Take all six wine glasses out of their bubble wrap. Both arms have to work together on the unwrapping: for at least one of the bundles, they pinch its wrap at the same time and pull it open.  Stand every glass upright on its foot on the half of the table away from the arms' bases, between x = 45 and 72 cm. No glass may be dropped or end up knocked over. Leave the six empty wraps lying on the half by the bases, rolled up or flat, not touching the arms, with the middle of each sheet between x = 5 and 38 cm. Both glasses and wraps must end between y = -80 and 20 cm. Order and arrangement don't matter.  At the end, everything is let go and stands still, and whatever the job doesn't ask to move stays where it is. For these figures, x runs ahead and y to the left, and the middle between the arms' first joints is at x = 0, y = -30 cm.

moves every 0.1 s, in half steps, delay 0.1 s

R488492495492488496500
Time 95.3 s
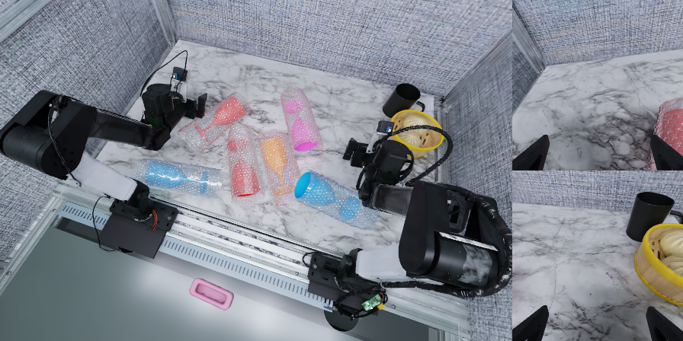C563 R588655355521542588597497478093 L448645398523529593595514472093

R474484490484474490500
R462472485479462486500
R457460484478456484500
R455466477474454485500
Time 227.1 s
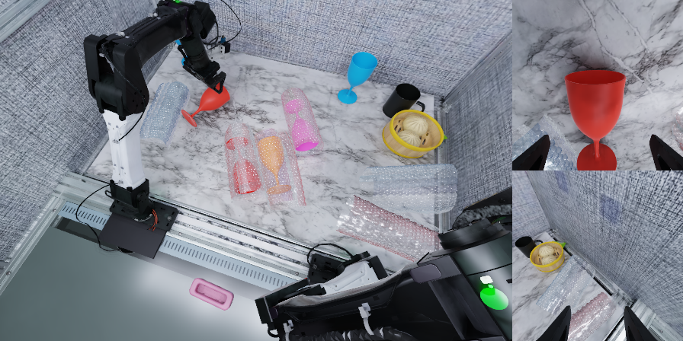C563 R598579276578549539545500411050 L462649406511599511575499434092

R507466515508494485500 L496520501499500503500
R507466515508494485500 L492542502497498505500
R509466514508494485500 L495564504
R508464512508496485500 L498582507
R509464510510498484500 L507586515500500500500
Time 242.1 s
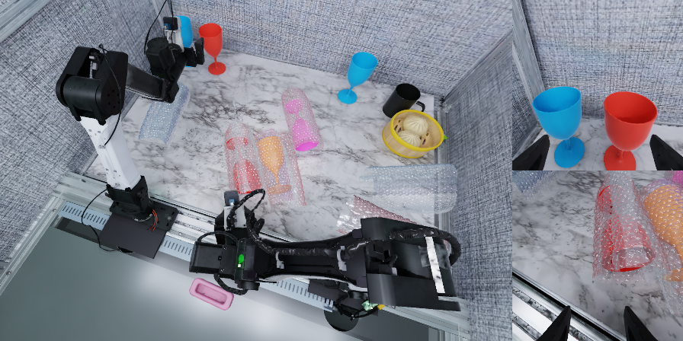C563 R486655300486557581599502516050 L442628441518503598598500482093

R509492503508502493500 L417498472473484502500
R509492503508502493500 L421502471473484502500
R509492503508502493500 L446508475477488501500
R509492503508502493500 L459512476479492500500
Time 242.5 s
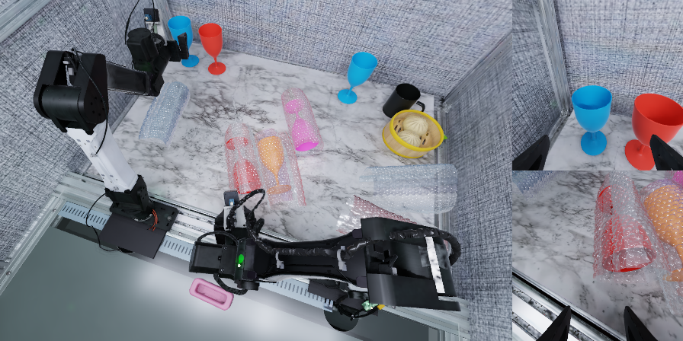C563 R486655300486557581599502516050 L430624439509510599600500491093

R509492503508502493500 L463512476479492500500
R509492503506502494500 L459506476482492502500
R508494504506502494500 L461498477485492500500
R507496502504502494500 L468496479487494500500
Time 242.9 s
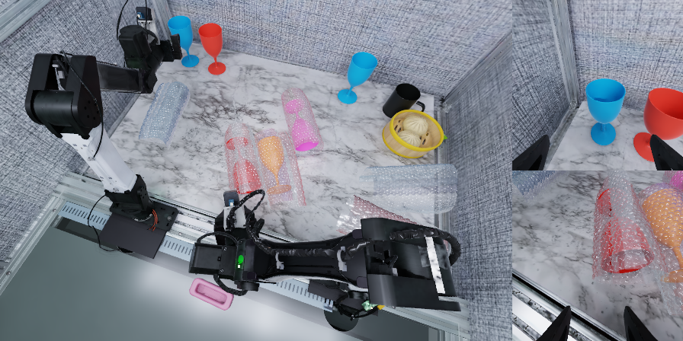C563 R486654300487556582599501516050 L424624438505516599600500495093

R507498502 L475500481487496500500
R506500500 L477498482490496501500
R505500503 L478494484492496501500
R504500501 L478488484492496501500
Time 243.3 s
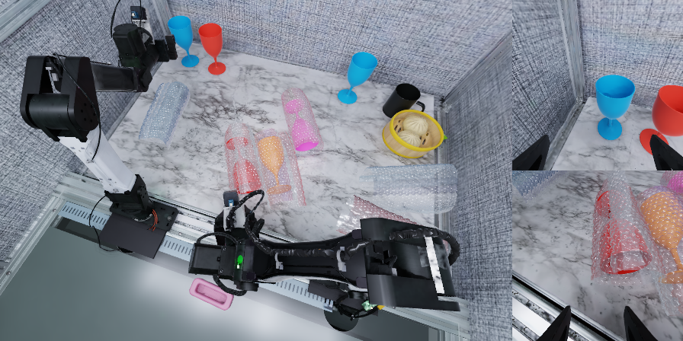C563 R486654300487555582599499516050 L420625437503520598600500497093

R504500501 L482488485494496500500
R504500501 L487486485
R504500501 L492486488
R504500501 L493486490
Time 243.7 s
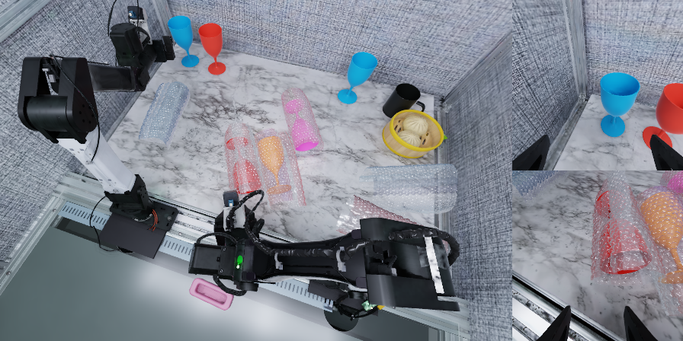C563 R486654300487555582599499516050 L419625436501522598600500499093

R504500501 L493486490
L493486490
L493484490
L493484490
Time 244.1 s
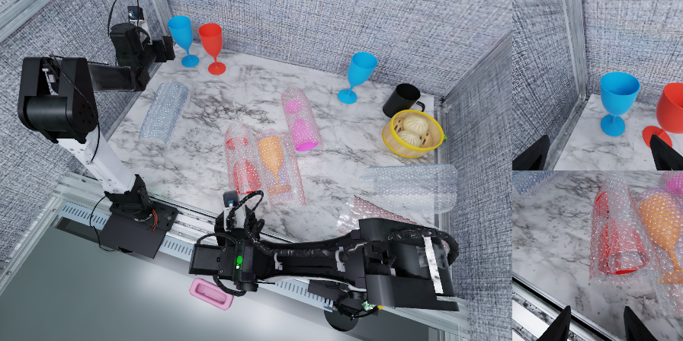C563 R487654300488555583599498515050 L419625436501522598600500499093

L493484490
L493484490
L493484490
L493486492
L496492495
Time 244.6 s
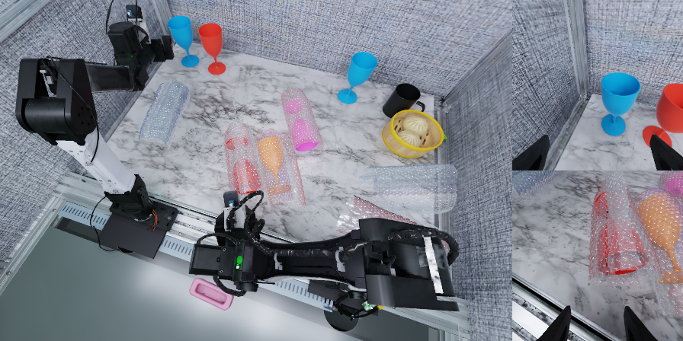C563 R487654300489555583599498515050 L418624435501522598600500499093

hold
L500504500
hold
hold
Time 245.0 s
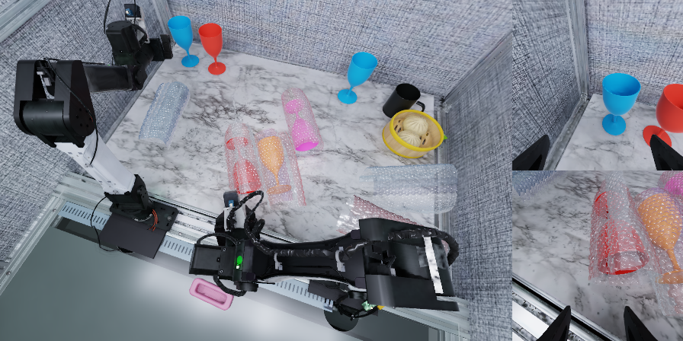C563 R487654300489555583599498515050 L418623434501523597600500499093

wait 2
R494518513
R488536523
R484552535
R486558540
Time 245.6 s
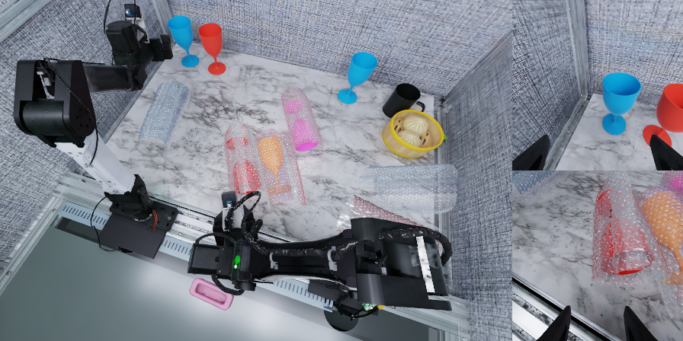C563 R485656301488554583599498515050 L418623434501523597600500499093

R490552541
R489542539
R489536539495496504500
R491536538495496504500
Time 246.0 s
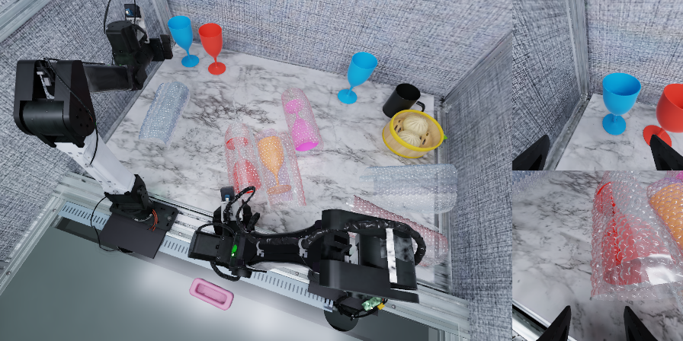C563 R484663308490553584599497513050 L418623434501523597600500499093

R493534530494496502500
R495530523494494502500
R495522512494494502500
R498518507496494501500
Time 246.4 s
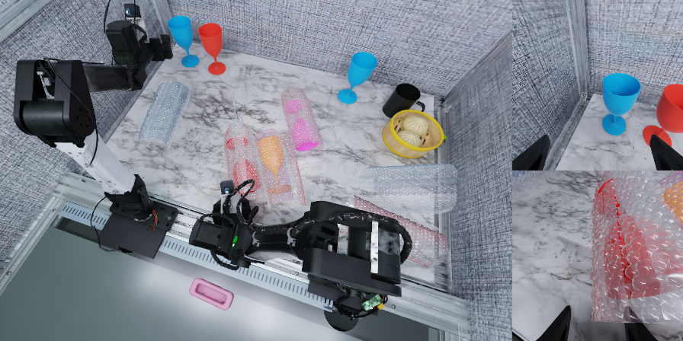C563 R483666313490553584599498513050 L418623434501523597600500499093

R501518502496496499466
R504520501495496497466
R506518500493496498481
R506516500494496500500
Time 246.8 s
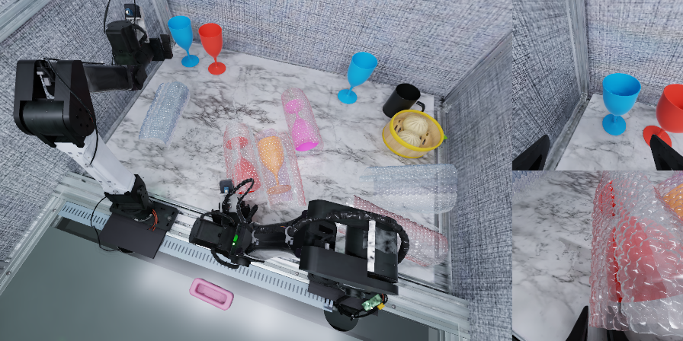C563 R482666313489553584599499514017 L418623434501523597600500499093

R506516500494498500500
R506516500
R506514500496498499484
R506514500496498499484
